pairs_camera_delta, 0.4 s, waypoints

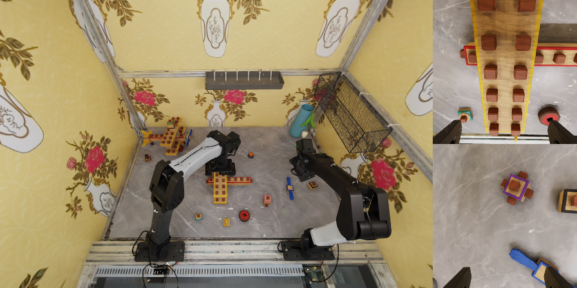R 412 128 888, 26 26 93, 36 87 -35, 64. L 18 147 833, 1 66 76, 100 -1 -1, 79. Camera 882, -2 -65 -76

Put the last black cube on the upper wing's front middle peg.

R: position x=+47 y=+48 z=-3 rotation rx=-11.7 ry=+11.8 rz=-2.3 grip=-1 | L: position x=+1 y=+1 z=+0 rotation rx=+0.0 ry=+0.1 rz=+0.1 grip=-1
